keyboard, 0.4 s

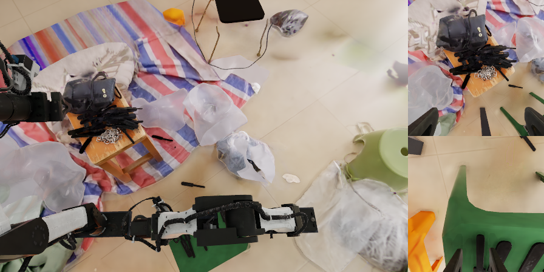R -120 924 16, 0 100 0, 85 0 52, 29. L -407 525 299, 1 87 49, 100 -2 2, 94. Camera 837, -1 92 38, 100 1 0

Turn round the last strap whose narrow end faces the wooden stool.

R> f9
